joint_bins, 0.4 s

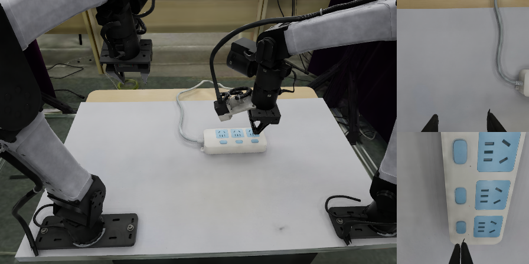R joints 45 102 74 -61 0 -45, 229 -79 70, 1 3 -100, 100 0 1, 0. L joints -22 80 80 -74 -5 -19, 271 219 203, 30 -1 -95, -2 -100 0, 45. Camera -286 95 562, 72 -3 -69, -4 -100 1

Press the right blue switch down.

129 127 127 129 129 129 0 127 130 130 126 127 127 127
